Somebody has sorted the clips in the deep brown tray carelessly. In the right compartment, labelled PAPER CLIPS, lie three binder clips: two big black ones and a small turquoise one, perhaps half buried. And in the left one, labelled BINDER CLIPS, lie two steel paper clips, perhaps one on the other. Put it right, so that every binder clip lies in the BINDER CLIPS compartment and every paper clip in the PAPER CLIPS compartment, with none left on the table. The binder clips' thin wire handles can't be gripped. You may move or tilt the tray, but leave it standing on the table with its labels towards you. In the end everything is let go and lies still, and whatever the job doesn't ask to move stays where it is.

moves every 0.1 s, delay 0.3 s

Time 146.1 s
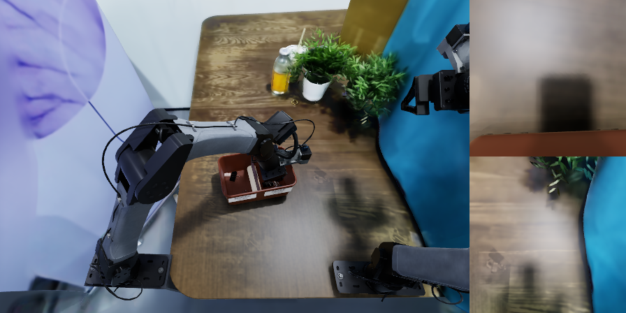C556 R595587336501587549600500498090 L529662340537593504516499401034

L497506498
L497506498
L497506498
L497505498
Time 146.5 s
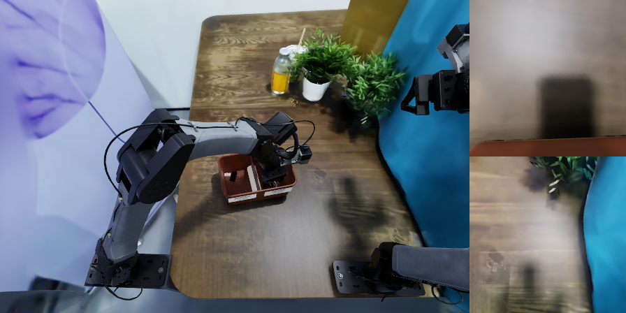C556 R595587336501587549600500498090 L529663340537593505516499401034

L497505498
L498503499
L498503499
L498503498
L498503499
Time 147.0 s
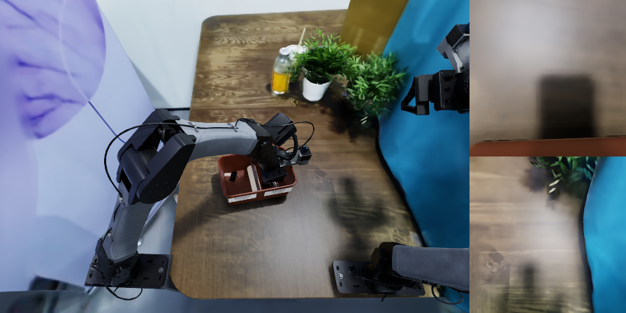C556 R595587336501587549600500498090 L529664340537593505516499401034

L498503498
L498503498
L498502498
L498502499
L498502499
L498502498
L498502499500501500495
L498502499500501500495
L498502497499501501494
L497502496498501501494
L498502496498501501494
L498502496498501501494
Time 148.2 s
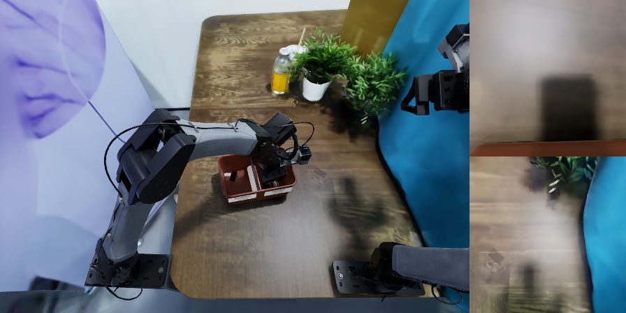C556 R595587336501587549600500498090 L529664341538592506516500401029

L498502497498501501494
L498502496498501501494
L499501497499501500494
L499502497499501500494
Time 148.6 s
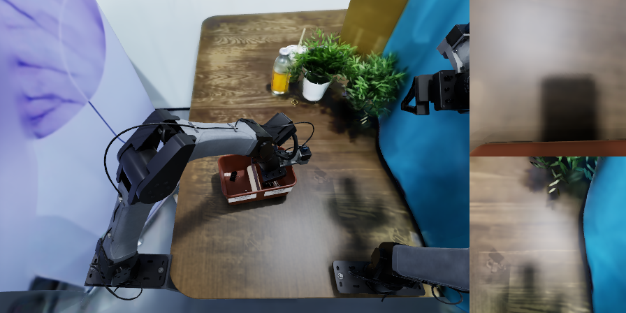C556 R595587336501587549600500498090 L529664341538592506516500401020

L498502497499501501494
L498502497499500501495
L498502498499500501495
L498503498499500501495
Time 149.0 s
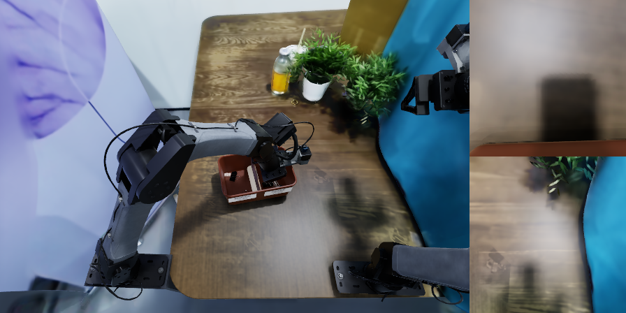C556 R595587336501587549600500498090 L529664341538592506516500401015

L498503498499500501495
L498503499499500501495
L498503499499500501495
L498504499499500501495
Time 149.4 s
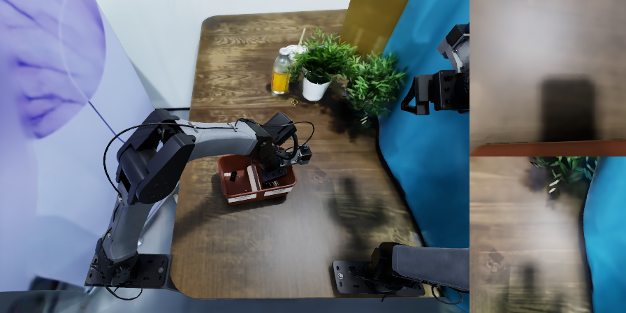C556 R595587336501587549600500498090 L530663340539592505515499401010

L497504499500500501495
L497504499500500501495
L496502498499500502507
L496499498
L498499499
L498499499
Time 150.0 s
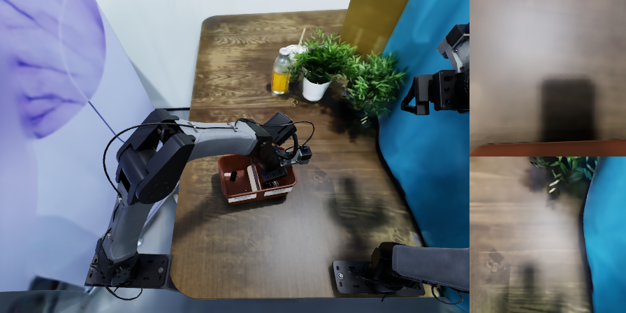C556 R595587336501587549600500498090 L530663340539592505515499401008

L498498500
L498498499
L498499499
L498499500
L498499500
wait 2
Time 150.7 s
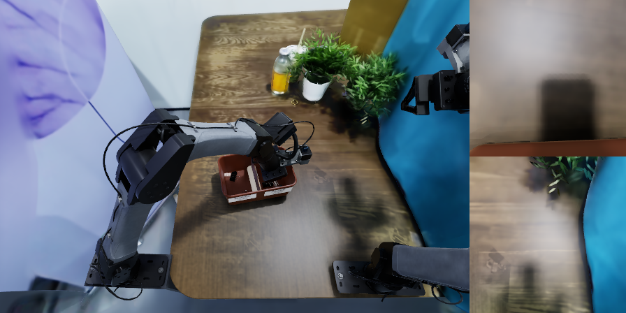C556 R595587336501587549600500498090 L529663340538592505515499401008

hold
hold
hold
hold
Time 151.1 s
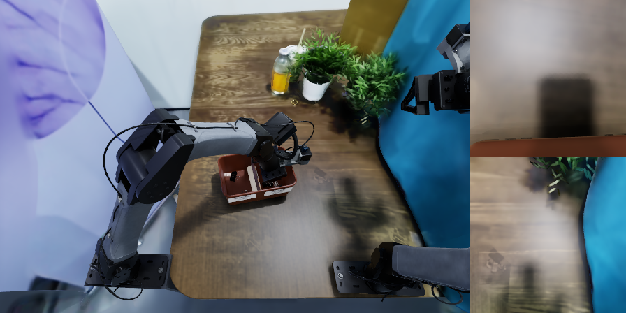C556 R595587336501587549600500498090 L529663340538593504515498401008

L500499501501500500514
L500499501501500500514
L502498502501500499508
L503498503
L503498503
L503498503
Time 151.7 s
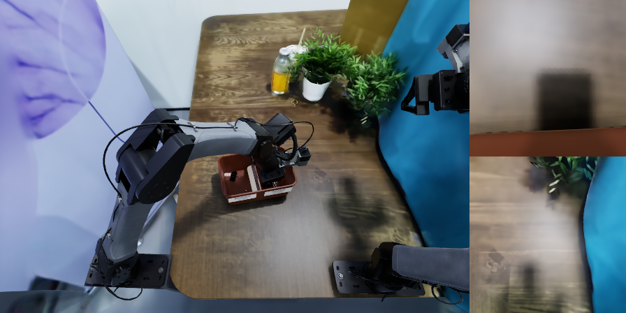C556 R595587336501587549600500498090 L528664339536593503515497401021

L503499502
L502501502
L502502501
L501503500
L500503500
